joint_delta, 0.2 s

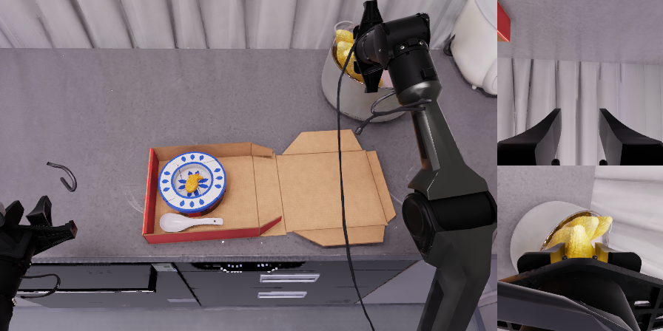R joints 9 120 -129 -11 61 97, 560 -251 226, 71 -7 -71, 71 7 70, 36. L joints 8 34 -32 4 27 -4, 232 339 203, 91 16 -39, -17 98 0, 37. Camera -8 -2 711, 52 -2 -85, -3 -100 0

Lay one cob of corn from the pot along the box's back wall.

R499495504489490499464 L500500500500500500499
